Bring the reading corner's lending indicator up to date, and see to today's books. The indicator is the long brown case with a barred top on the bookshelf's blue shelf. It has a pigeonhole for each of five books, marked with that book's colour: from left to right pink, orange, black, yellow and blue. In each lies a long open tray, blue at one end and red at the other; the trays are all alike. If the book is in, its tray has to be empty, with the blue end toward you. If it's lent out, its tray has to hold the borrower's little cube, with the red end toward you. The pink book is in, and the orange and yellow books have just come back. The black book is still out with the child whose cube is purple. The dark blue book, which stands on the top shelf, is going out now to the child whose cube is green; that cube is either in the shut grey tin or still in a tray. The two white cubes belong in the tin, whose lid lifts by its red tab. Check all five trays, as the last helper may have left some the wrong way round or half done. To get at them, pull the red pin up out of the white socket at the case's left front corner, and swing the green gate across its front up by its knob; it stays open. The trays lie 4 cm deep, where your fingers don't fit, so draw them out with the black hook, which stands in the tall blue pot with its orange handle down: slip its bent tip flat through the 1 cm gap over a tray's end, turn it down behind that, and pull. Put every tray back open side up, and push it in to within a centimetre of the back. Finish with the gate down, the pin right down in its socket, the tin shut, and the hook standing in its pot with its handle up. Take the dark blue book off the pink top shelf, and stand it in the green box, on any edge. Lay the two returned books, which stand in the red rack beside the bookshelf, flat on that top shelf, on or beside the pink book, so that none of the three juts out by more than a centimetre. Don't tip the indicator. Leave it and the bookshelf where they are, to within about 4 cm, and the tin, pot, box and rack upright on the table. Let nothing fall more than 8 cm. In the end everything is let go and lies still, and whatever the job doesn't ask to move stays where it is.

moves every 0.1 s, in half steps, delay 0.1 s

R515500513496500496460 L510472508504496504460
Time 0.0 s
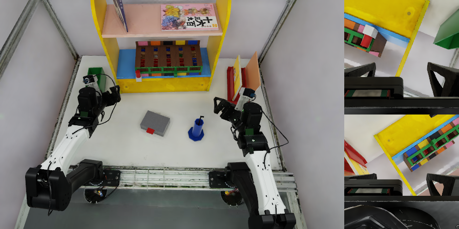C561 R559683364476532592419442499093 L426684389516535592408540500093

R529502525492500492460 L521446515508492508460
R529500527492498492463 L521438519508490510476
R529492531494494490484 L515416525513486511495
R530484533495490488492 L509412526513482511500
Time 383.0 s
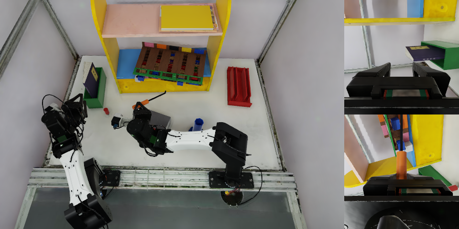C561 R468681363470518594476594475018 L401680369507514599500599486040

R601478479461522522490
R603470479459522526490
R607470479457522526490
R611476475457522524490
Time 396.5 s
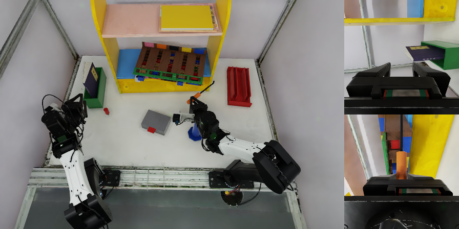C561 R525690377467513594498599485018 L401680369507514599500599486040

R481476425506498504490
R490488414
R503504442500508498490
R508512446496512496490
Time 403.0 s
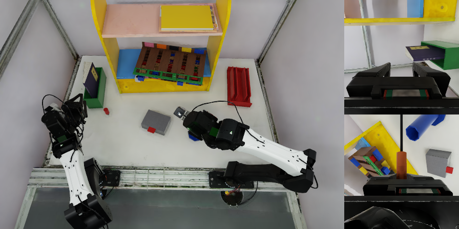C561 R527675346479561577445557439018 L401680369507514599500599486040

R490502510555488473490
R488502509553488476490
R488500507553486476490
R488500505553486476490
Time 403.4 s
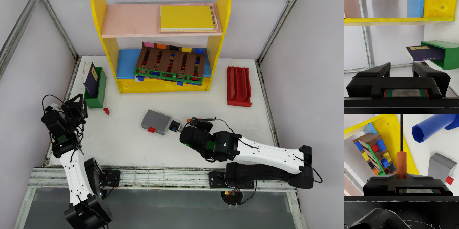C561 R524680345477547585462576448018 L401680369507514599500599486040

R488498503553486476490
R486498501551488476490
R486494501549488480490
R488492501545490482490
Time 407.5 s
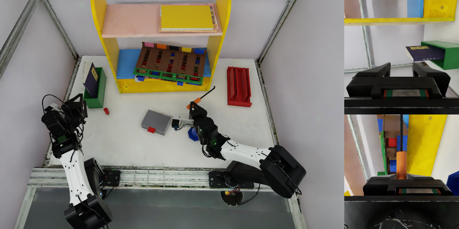C561 R525691372470515594500599484018 L401680369507514599500599486040

R492466536510492508490
R491468532510494508490
R493468520510494508490
R491466512510496508490
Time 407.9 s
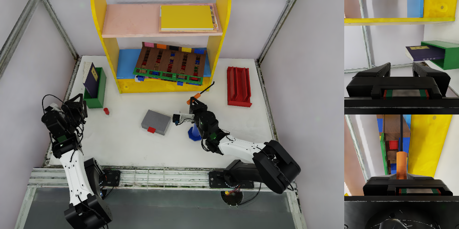C561 R525691377468515594499599484018 L401680369507514599500599486040

R492466506510496506490
R494468506510498506490
R491470476508500506490
R486470449508500506490
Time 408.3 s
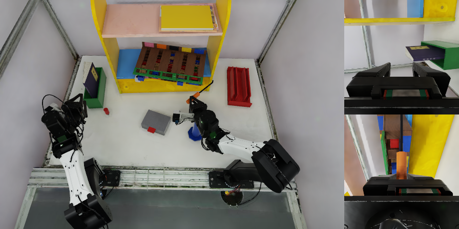C561 R525690378466514593499599485018 L401680369507514599500599486040

R484472423508500506490
R492488412504504504490
R507506440500510500490
R513514443496514498490
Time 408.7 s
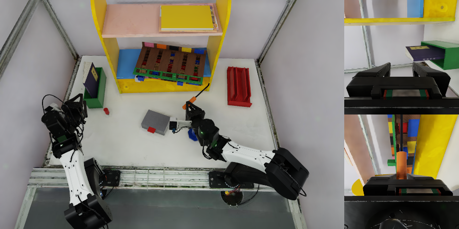C561 R520685367461508592496599490018 L401680369507514599500599486040

R513514441496514498490
R513504437492516502490
R520498447488518509490
R533492474479526513490
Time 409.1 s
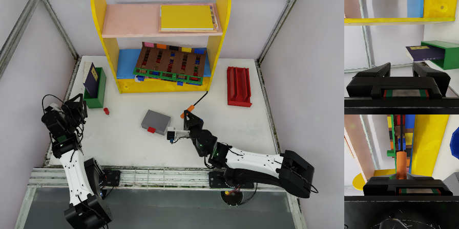C561 R517686355460510591496599488018 L401680369507514599500599486040

R536480492473528519490
R534470500469528525490
R532476499467526526490
R532486495463524524490
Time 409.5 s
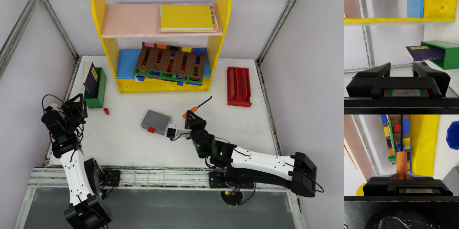C561 R520681354468517593484596477018 L401680369507514599500599486040

R534488494459524526490
R536488494459526526490
R534490492457524526490
R534492490455524526490
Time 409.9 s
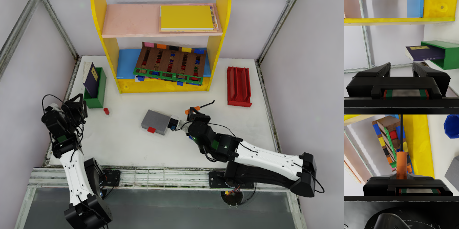C561 R523675354473529592467587463018 L401680369507514599500599486040

R534490490455524528490
R532490489455522528490
R531490487455522528490
R529488485455520528490
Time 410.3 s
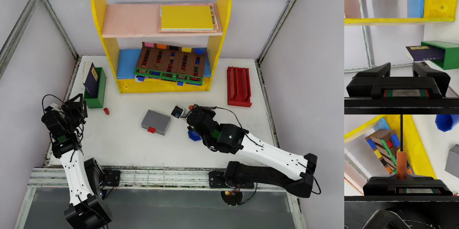C561 R526670354477544587450571451018 L401680369507514599500599486040

R527486485455520530490
R527486483455520530490
R525486481455520530490
R521486479455518528490
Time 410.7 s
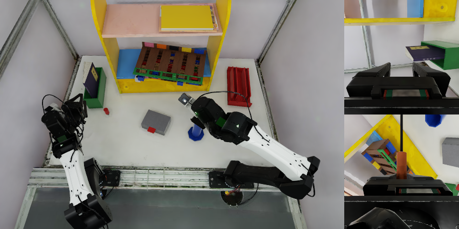C561 R530665355478557579434551445018 L401680369507514599500599486040

R521484479455518528490
R521484479455518528490
R519484477455518530490
R517484475453516530490
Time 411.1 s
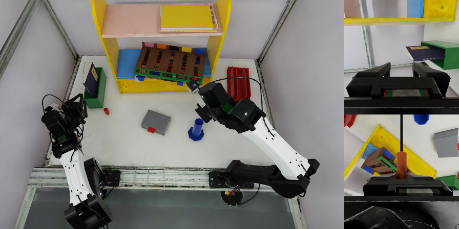C561 R534660355476567570422529445018 L401680369507514599500599486040

R517482473453516530490
R509496478457512524490
R503514480461508516490
R499526482464504510490
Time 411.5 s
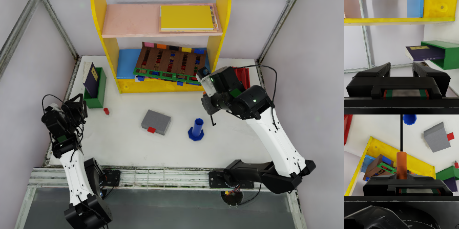C561 R537656355471575559414507450018 L401680369507514599500599486040

R497520484474502505490
R499510486486500503490
R501500486492500502490
R503498488
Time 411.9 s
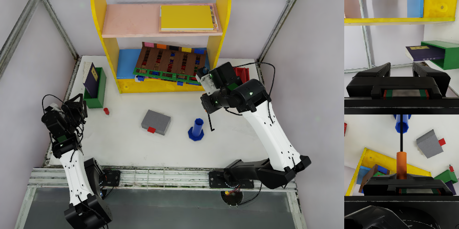C561 R536660355470581551413499451018 L401680369507514599500599486040

R504498490
R504498492
R504498494
R504498494
R504500494
R504500494
R504500494
R504500494
R504500494
R504500494
R504500494
R502498498508500506490
R500494500519500511490
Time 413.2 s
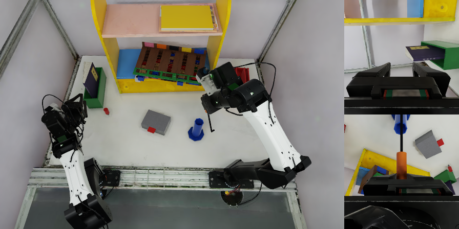C561 R536659354470581550413497451018 L401680369507514599500599486040

R498490504531500519490
R495482512541500524490
R489474521547502526490
R483470529549502528490
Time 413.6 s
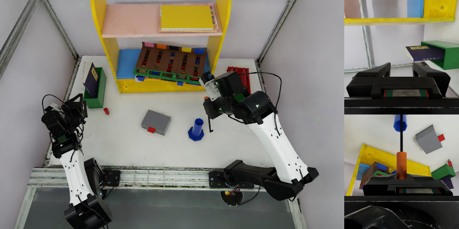C561 R538661352464573558413497450018 L401680369507514599500599486040

R481468533549502528490
R481466533551502528490
R483480529545502524490
R485490527537502520490
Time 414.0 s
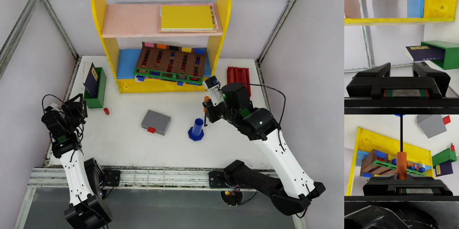C561 R537662353457556570414496450018 L401680369507514599500599486040

R487492525529502515490
R489492521523502511490
R491492516518500509490
R495498512514500505490
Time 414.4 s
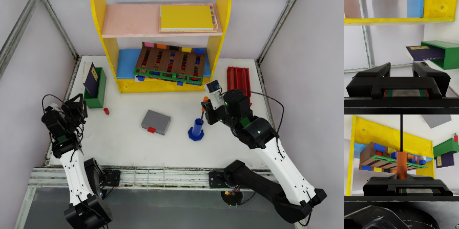C561 R536664354454546576414496450018 L401680369507514599500599486040

R494502510512500503490
R496502508510500504490
R496502508510502504490
R496498508510500504490
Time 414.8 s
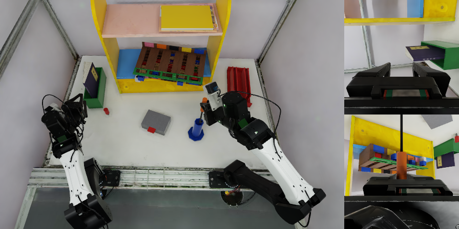C561 R536667355454546576414496450018 L401680369507514599500599486040

R496494508510500504490
R496490506510500504490
R498490506508500504490
R498490506508500504490
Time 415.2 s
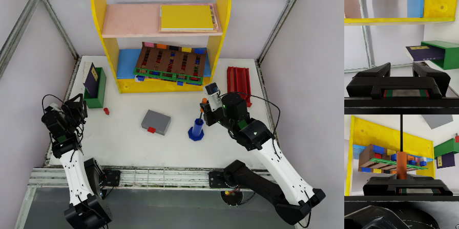C561 R536667355453545576414496450018 L401680369507514599500599486040

R498492506508500502490
R496492506508500502490
R496492506508500502490
R498492506508502502490
R498490506508502504490
R498492506508500504490
R498492506508500502490
R498492506508500502490
R496492506508500502490
R498492506508500502490
R498492506508500502490
R498490506508500502490
R498492506508500502490
R498492506508500502490
R496492504508500502490
R496492506508500502490
R498492506508500502490
R498492506508500502490
R498490506508500502490
R498492506508500502490
R498492506508500502490
R498490504508500502490
R496492506508500502490
R498492506508500502490
R496516510506500502490
R493538514506500502490
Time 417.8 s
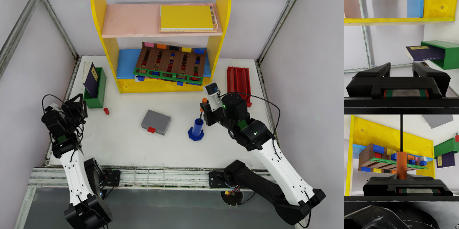C561 R535668355453544577414496450018 L401680369507514599500599486040

R493560512506500502490
R493562512508500504490
R496556510512500505490
R496548510514500507490
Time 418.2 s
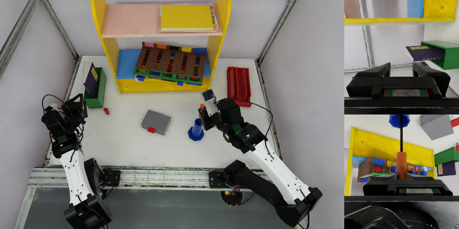C561 R535681356454548575414496450018 L401680369507514599500599486040

R496546510514500507490
R496540510514500507490
R496526510514500505490
R498516510514500505490
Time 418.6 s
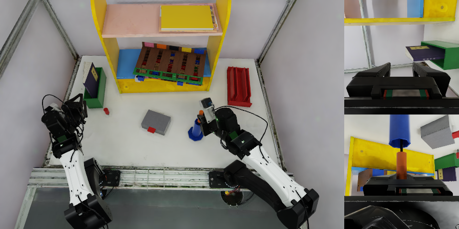C561 R536692355454547575414496450018 L401680369507514599500599486040

R499510512514500505490
R500512510512500505490
R498512510510500504490
R496504508510500504490
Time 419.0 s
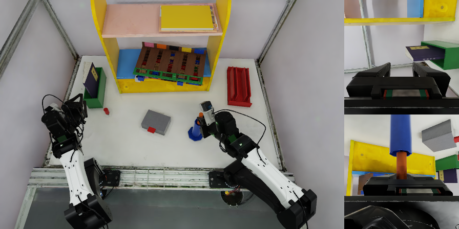C561 R536696355454545576413496450018 L401680369507514599500599486040

R496502508510500504490
R496504508510500504490
R498508508510500504490
R498508506510500504490
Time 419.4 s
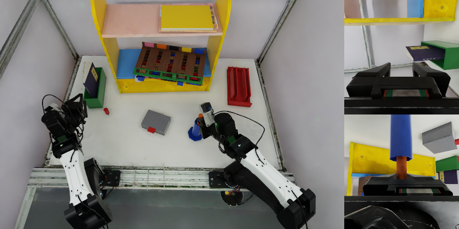C561 R536699356454545577413496450018 L401680369507514599500599486040

R498500506510500504490
R496492506510498504490
R498492506508500502540
R498492506508500502540
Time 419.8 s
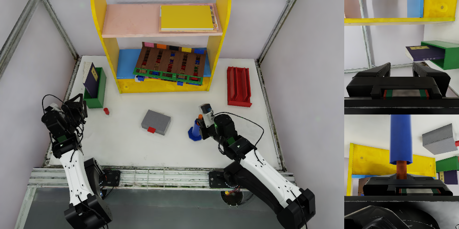C561 R536700356454544577413496450022 L401680369507514599500599486040

R498494506508500502533
R498494506508500502505
R500496504506500502500
R500498504506500500500
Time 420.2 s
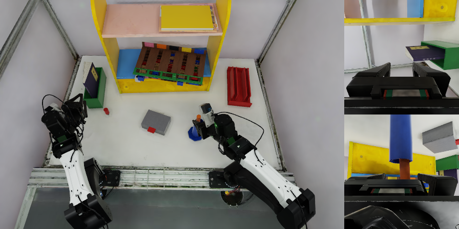C561 R536700356453543577413496450059 L401680369507514599500599486040

hold
hold
hold
hold
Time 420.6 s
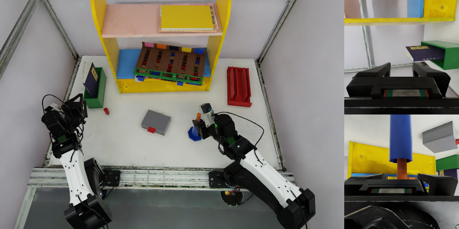C561 R536700356453543577413496450059 L401680369507514599500599486040

hold
hold
hold
hold
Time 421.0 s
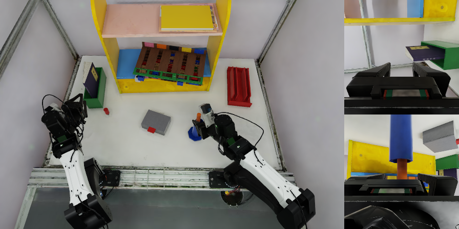C561 R536700356453541578414496450059 L401680369507514599500599486040

hold
hold
hold
R500502500496492492500
R500502500493482484500
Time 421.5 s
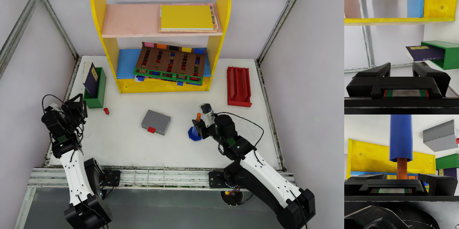C561 R536699357453541578414497449059 L401680369507514599500599486040

R500504498489472476500
R494498494487464471500
R487498489485458469500
R487502485482454467500
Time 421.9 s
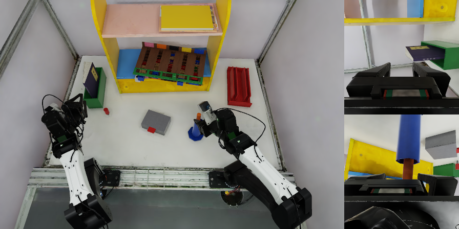C561 R537700359452548574417504444059 L401680369507514599500599486040

R489508482480454467500
R491508480480454467500
R493508478480454467500
R495508476480454467500
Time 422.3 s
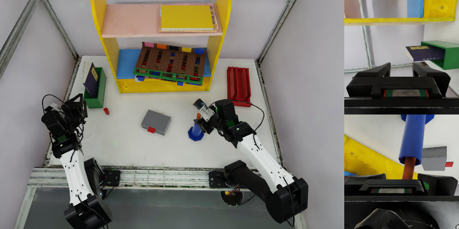C561 R536699361449561561430513429059 L401680369507514599500599486040

R497506476478456467500
R497506476478456467500
R499508476478456465500
R501510474476456465500
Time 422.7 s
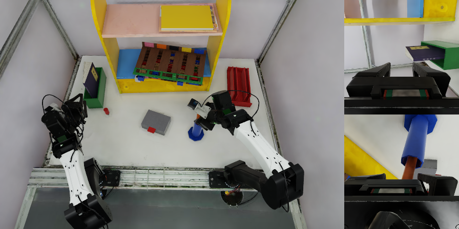C561 R534698362451575545451519415059 L401680369507514599500599486040

R503510472476458465500
R507508472476460465500
R507508470476460463500
R509508470476458463500
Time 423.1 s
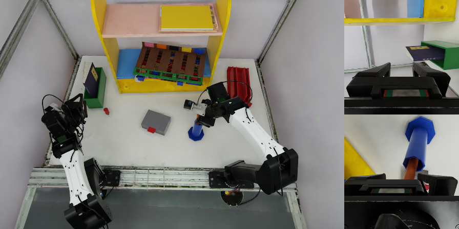C561 R534698363456584532468519407059 L401680369507514599500599486040

R509510470476458461500
R513510469474460461500
R513508467474460461500
R515506469474462461500
